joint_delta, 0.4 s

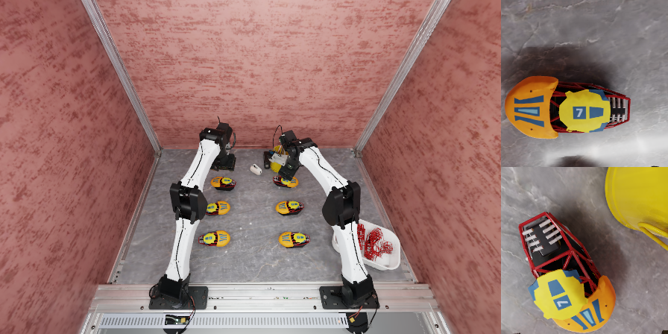R joints 21 135 132 -71 6 -38, 491 -127 117, 30 -1 -95, 81 -52 26, 74. L joints -15 140 149 -88 0 -9, 481 167 141, 18 -5 -98, -12 -99 3, 63. Camera -113 59 888, 63 -1 -77, 0 -100 1

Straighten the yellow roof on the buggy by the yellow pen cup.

R490545582431460259501 L500500500500500500501
